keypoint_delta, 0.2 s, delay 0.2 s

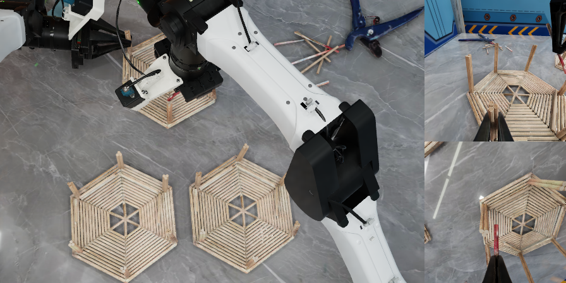R -4 775 390, -7 99 9, -51 -11 85, 4. L -113 821 499, 98 17 1, 2 -3 -100, 9. Camera 875, 5 94 35, 100 -5 0

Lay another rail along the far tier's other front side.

R501504500502499499506501492 L500500500500500504500500495
